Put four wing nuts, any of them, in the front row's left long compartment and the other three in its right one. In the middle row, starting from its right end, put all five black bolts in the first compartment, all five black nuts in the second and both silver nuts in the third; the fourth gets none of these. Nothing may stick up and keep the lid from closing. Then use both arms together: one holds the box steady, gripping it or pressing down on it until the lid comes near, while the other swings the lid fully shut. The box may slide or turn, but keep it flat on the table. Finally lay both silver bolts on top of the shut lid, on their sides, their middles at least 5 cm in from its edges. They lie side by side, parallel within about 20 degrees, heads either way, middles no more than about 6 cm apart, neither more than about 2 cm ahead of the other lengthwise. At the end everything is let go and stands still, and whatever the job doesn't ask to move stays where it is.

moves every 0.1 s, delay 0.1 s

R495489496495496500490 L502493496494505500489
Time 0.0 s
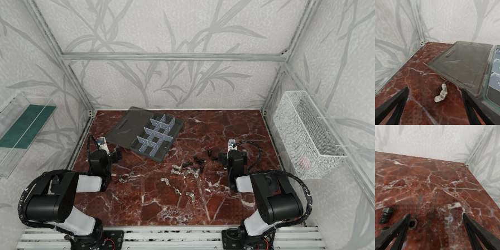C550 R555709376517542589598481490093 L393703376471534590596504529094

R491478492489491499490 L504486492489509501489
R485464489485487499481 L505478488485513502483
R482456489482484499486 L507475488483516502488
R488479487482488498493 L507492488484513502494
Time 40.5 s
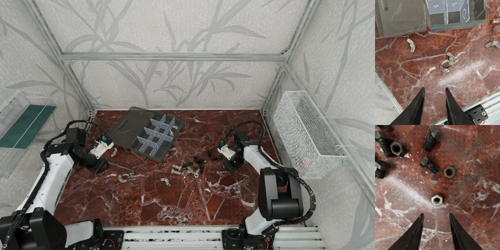C550 R550715356486597520580499560045 L405688346518593532587500450034

R494495504503499502500
R494494504503499502500
R494494504503499502500
R494494504503499502500
R494494504503499502500
R494494504503499502500
R494494504503499502500
R495495503503500502500
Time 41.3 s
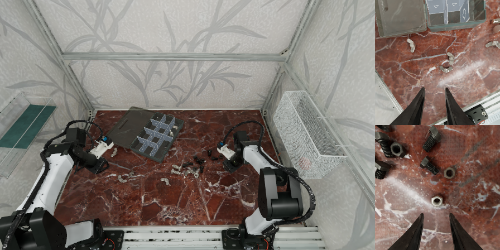C550 R549715356486597521579499561045 L405688346518593532587500450034

R496495503503500502500
R497495502
R498495501
R498496500
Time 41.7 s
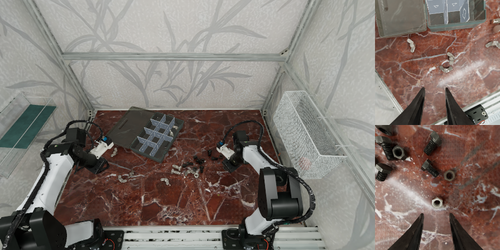C550 R549715357485596522579498561045 L405688346518593532587500450034

R498496500
R498496500
R498496499
R498496499
R498496499
R499497499
R499497499
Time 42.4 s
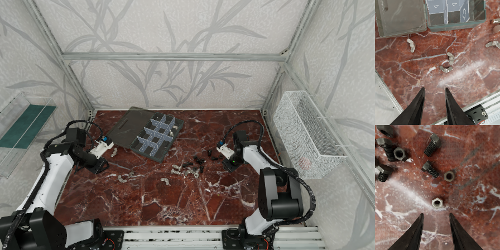C550 R549714357485596523579498561045 L405688346518593532587500450034

R499497499
R499497499
R499497499
R499498499
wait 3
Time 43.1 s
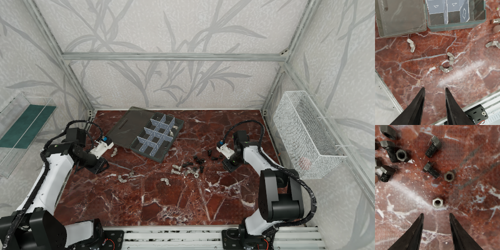C550 R548714356484596523579498561045 L405688346518593532587500450034

hold
R499505501500502500500
R499509502500503501500
R498513504500504501500
R498515505500505500500
R499513505500504500500
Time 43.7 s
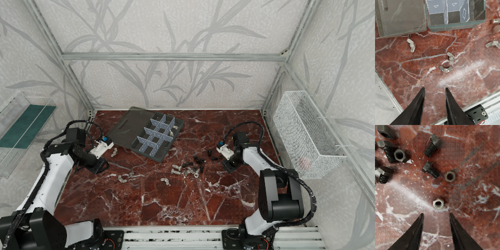C550 R548716357484596525581499558045 L405688346518593532587500450034

R499515504
R501515504
R501516504
R501516503
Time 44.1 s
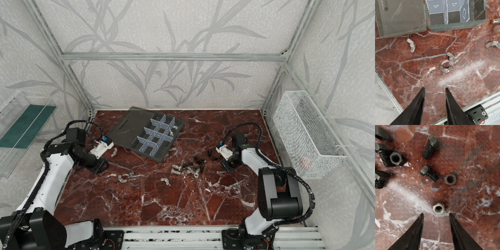C550 R547718358484595526582499557045 L405688346518593532587500450034

R500516503
R500516503
R501514502
R502511501
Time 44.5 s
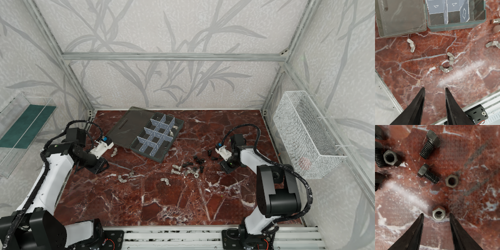C550 R546721358484595526582499557045 L405688346518593532587500450034

R502508501
R502507501
R502507500
R502507500
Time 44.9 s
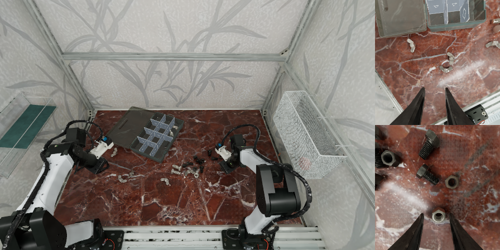C550 R546721359484595526583499556045 L405688346518593532587500450034

R502507500
R503507500
R502507500
R502507500
R502507500
R502507500
R502507500
R502506500
R503503501
R502501501
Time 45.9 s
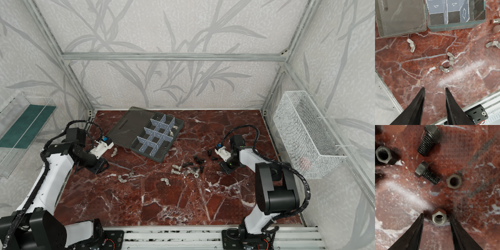C550 R546723358484596524583500557045 L405688346518593532587500450034

R502501501500500499460
R502501501500500499460
R502501501500500499478
R502501501500500499479
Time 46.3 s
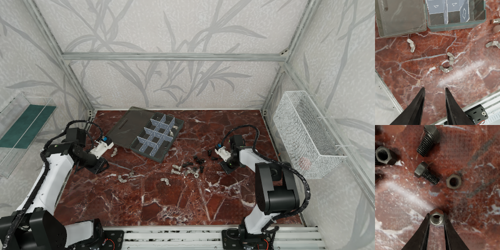C550 R546723358484596524583500556023 L405688346518593532587500450034

R502501501500500499479
R502501501
R502501501
R502501501
R502501501
R502501501
R502501501
R502500501
R502501501
hold
R501489488495497500490
R501477476491495501490
R502454482496496502490
R502430494504498504490
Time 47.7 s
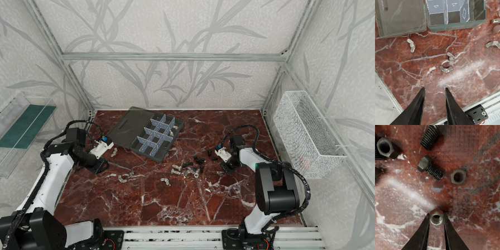C550 R547721355484597517581502559023 L405688346518593532587500450034

R485424512512498505490
R466431522513498506490
R455458520509496506490
R452477517506496505490
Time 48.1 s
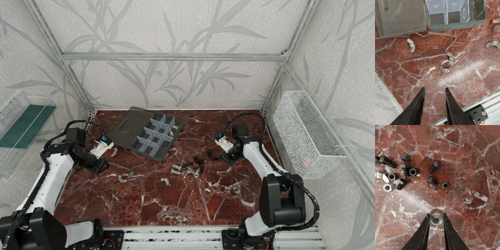C550 R540700362481593532579495562023 L405688346518593532587500450034

R458488517505497504490
R469490517505499504490
R468486521507499504490
R464484523508498505490
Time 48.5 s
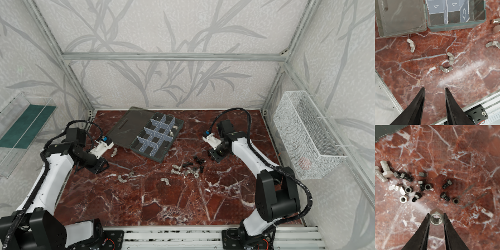C550 R529701365478593531576496565023 L405688346518593532587500450034

R457484525509497505490
R464485521508497505490
R464485521508498505490
R462484522508497505490
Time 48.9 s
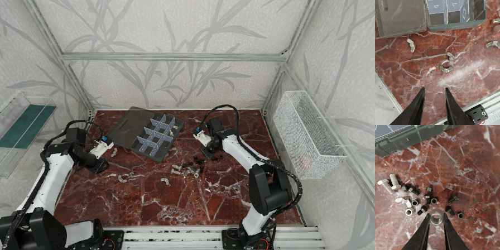C550 R518701370475591533572495569023 L405688346518593532587500450034

R455484524509496505490
R464484520507497505490
R465484520507497505490
R463483521507497505490
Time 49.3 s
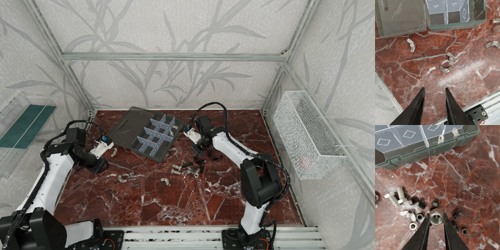C550 R507701375472590535569493572023 L405688346518593532587500450034

R455484523508496506490
R463485518507497506490
R464485518507497505490
R463483520507497505490
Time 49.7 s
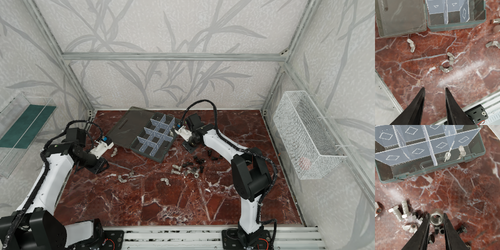C550 R496702379469588536565492575023 L405688346518593532587500450034

R455482523508496506490
R464484516506497505490
R465486515505497505490
R462485516505497504490
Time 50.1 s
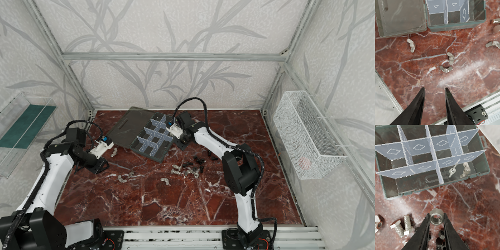C550 R485702384466586538562490578023 L405688346518593532587500450034

R457486518505496504490
R455488516505495504490
R457489515504495504490
R458488518505496505490
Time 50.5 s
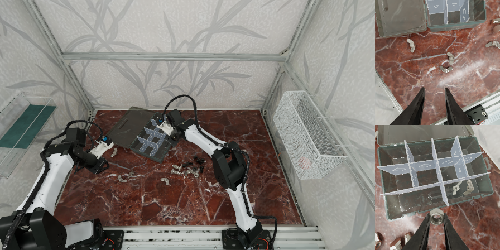C550 R471702391462584539558488581023 L405688346518593532587500450034

R469486514504497504490
R470491513505497504490
R468495514505497505490
R468496515506497505490
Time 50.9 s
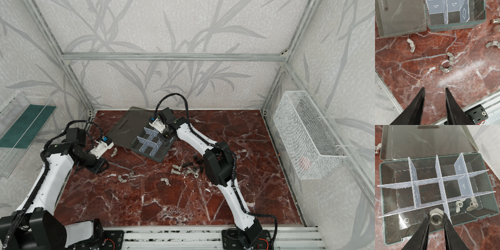C550 R462704396459581541556487582023 L405688346518593532587500450034

R471503514506497505490
R474506514506497505490
R479505513506498505490
R482502512506498505490
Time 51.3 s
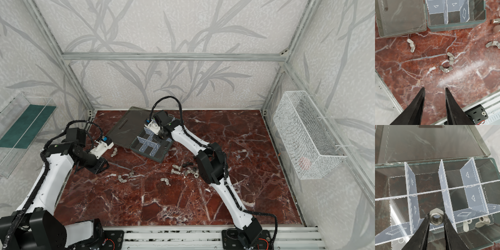C550 R455711400457580542554486583023 L405688346518593532587500450034

R489497507504498504514
R492494504503498503506
R494493503502499502500
R495493502
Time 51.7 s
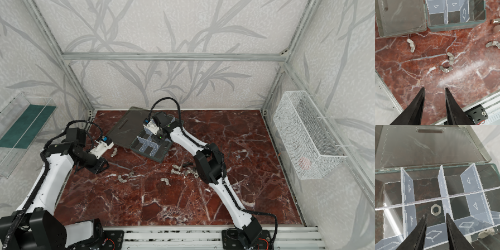C550 R453712401455578543554485583029 L405688346518593532587500450034

R495493502
R496492501
R496492501
R501486491497494498500
R505480481493490494500
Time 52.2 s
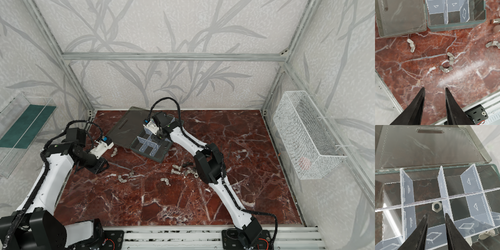C550 R453713401455578543554485583029 L405688346518593532587500450034

R508457479496485495500
R510438480500483499500
R520446474500483499507
R528452468500483499507
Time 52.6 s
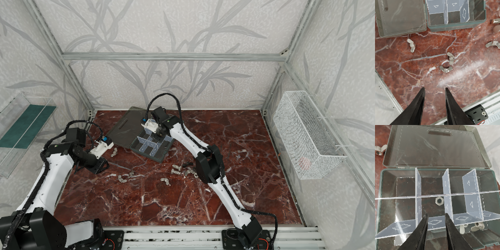C550 R455706396456583534541485590031 L405688346518593532587500450034

R536450468500485499500
R535452471501486501500
R533460471501486500500
R534473466499486499500
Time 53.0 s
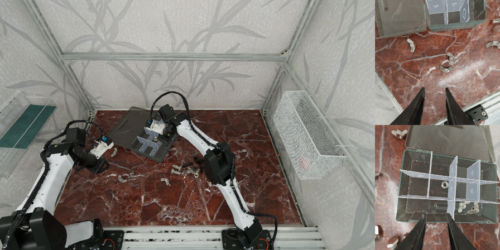C550 R467699387457586526529485595035 L405688346518593532587500450034

R525478472499488499500
R526479472498488500500
R528477471498487500500
R535479464496487498500
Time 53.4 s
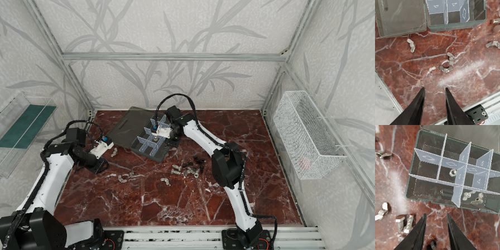C550 R476700379460590519518488598035 L405688346518593532587500450034

R529476470497489499500
R528476469498488500500
R530479467498488500500
R536482462497487499500
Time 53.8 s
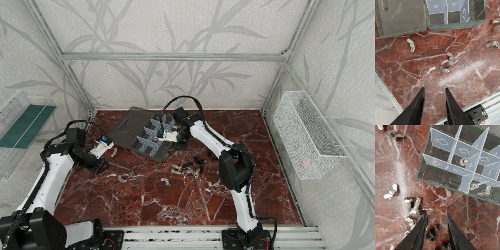C550 R485698372463592512508490599035 L405688346518593532587500450034

R527480472499490501500
R527483473499490501500
R529488470499490501500
R530492469498491500500
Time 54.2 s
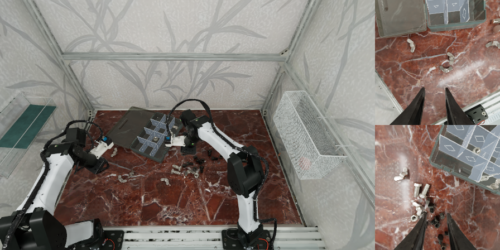C550 R495698365466594507499492600035 L405688346518593532587500450034

R526499470498491500500
R521506471499491500500
R518513472498491499500
R509514480499493500500
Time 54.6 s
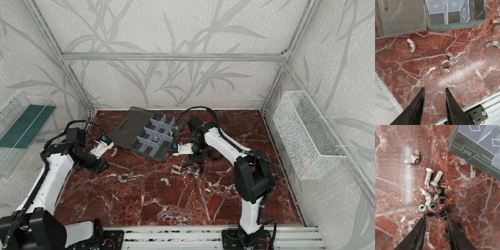C550 R503704356471596501491497600035 L405688346518593532587500450034

R502511490500494501500
R498508494501495501500
R498507494500496501500
R499508493499497500500
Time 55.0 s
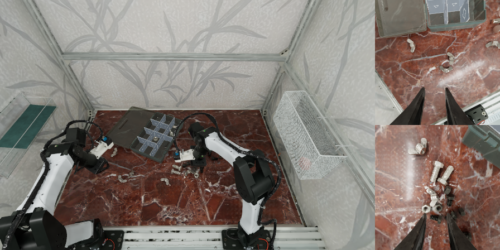C550 R504708355471596500487496599035 L405688346518593532587500450034

R499509492498497500500
R499510491497498500500
R498510491497498500500
R498509490497498500500
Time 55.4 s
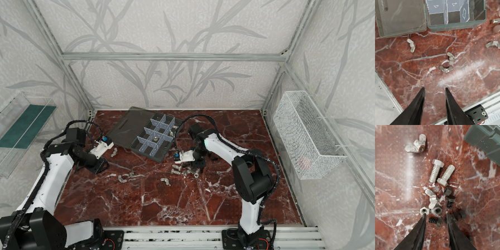C550 R504711355471596500486496599035 L405688346518593532587500450034

R497509490497498500500
R498507490497498500500
R499504491497499500500
R499502491
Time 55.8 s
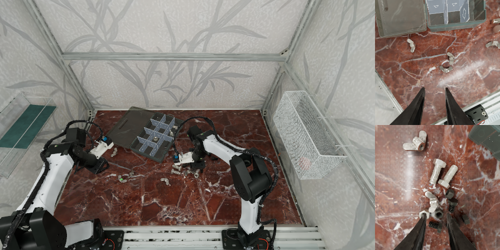C550 R503713354472596499485496599035 L405688346518593532587500450034

R500500491
R500501491497499500500
R500501491497499500500
R500500491497499500500
R501500490497499500500
R501500490497499500500
R501500490497499500500
R501500490497499500500
R500500491497499500500
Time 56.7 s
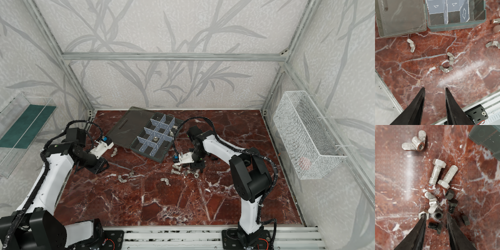C550 R503714354472596499485496599035 L405688346518593532587500450034

R500499492
R499498494
R499498495
R499498495
R500498495
R500498495
R500497496
R499497496
R499497496
R499497496
R499497496
R499497496
R499497496
R500497497
R500497497
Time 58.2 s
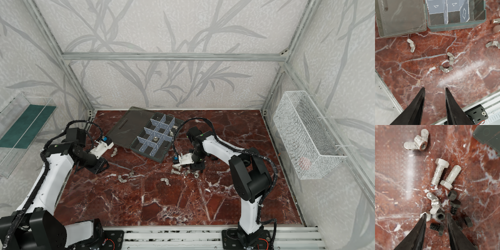C550 R503714353472596498485497599035 L405688346518593532587500450034

R499497497
R499497498
R499497498
R498502497
R497506495499498501500
R496510495
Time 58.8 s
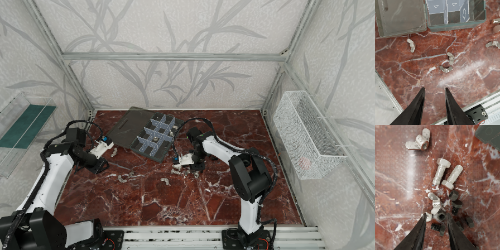C550 R503715352473596497484499599035 L405688346518593532587500450034

R494511498501498502500
R494509500
R494509502
R494509503
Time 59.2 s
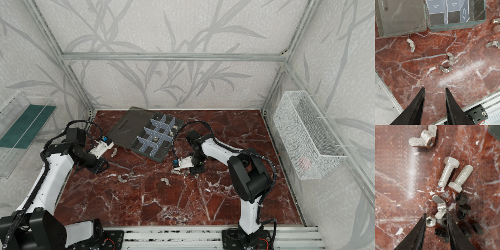C550 R503718350473596496483499598035 L405688346518593532587500450034

R494511502
R494513502
R495513502
R495513502
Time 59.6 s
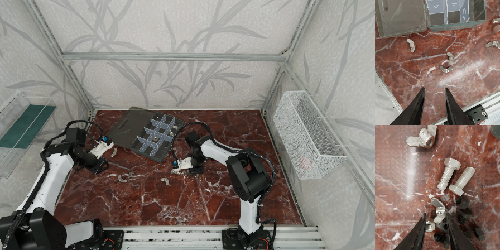C550 R502720350472596496482498598035 L405688346518593532587500450034

R496510502
R497508502
R497505502
R498505501
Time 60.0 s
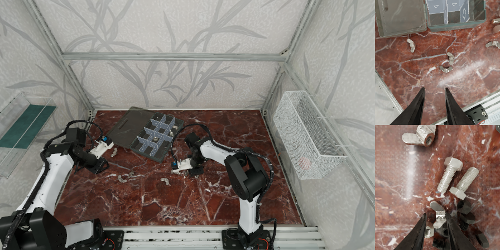C550 R501722350472596497482498598035 L405688346518593532587500450034

R498505501
R498505501
R498504501
R498504501
R498504501
R498504501
R498504501
R498503501
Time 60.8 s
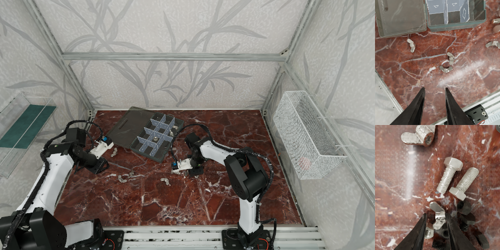C550 R501722350472596497482498598035 L405688346518593532587500450034

R499502501
hold
hold
R500500500499500500465
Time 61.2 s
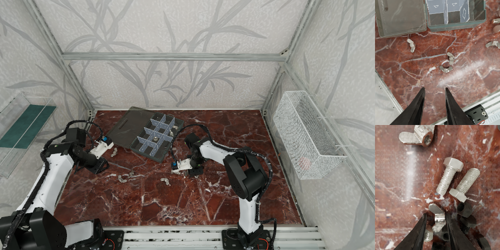C550 R501723351471596496482498598035 L405688346518593532587500450034

R500500500499500500465
R500500500499500500482
R500500501500500500482
R500500501500500500482
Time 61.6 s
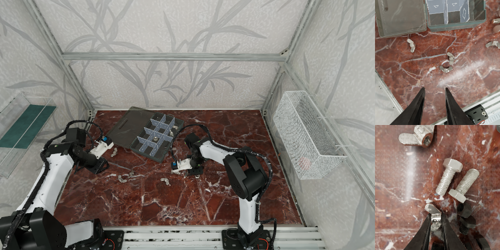C550 R501723351471596496482498598019 L405688346518593532587500450034

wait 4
R503487495497501501490
R505473488494502502490
R506450492496505507490
R505429499500508512490
R498419524507510517490
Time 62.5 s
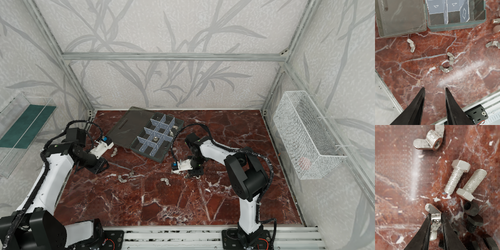C550 R502716347468594491484504599019 L405688346518593532587500450034

R492422543510512520490
R487447549508510518490
R487470545505509515490
R487487542503507512490
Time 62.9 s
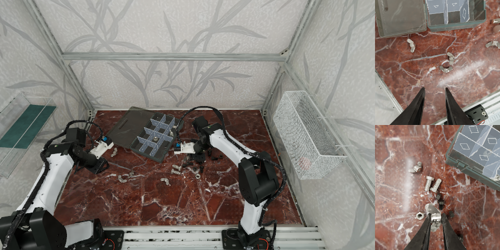C550 R499698362452587505495492600019 L405688346518593532587500450034

R489493534502506510490
R488488540504506511490
R487482546506507512490
R485481553507508513490
